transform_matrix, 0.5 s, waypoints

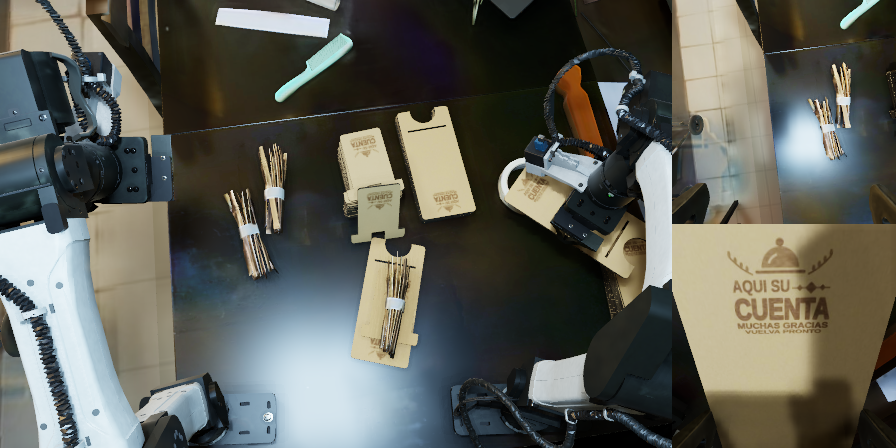R 258 -317 146, 2 -2 -100, 77 -63 2, 89. L 271 272 318, 47 -1 -88, -2 -100 0, 94. Camera -17 43 918, 33 -1 -94, -4 -100 0
right matrix: 0.633 0.774 0.017 0.258 0.774 -0.633 -0.016 -0.317 -0.002 0.023 -1.000 0.146; gripper: 0.089
left matrix: 0.881 -0.020 0.473 0.271 -0.016 -1.000 -0.013 0.272 0.473 0.004 -0.881 0.318; gripper: 0.094

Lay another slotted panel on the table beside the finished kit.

right matrix: -0.117 0.993 0.016 0.281 0.993 0.117 -0.006 -0.162 -0.008 0.015 -1.000 0.156; gripper: 0.083
left matrix: 0.881 -0.020 0.473 0.271 -0.015 -1.000 -0.014 0.271 0.474 0.005 -0.881 0.319
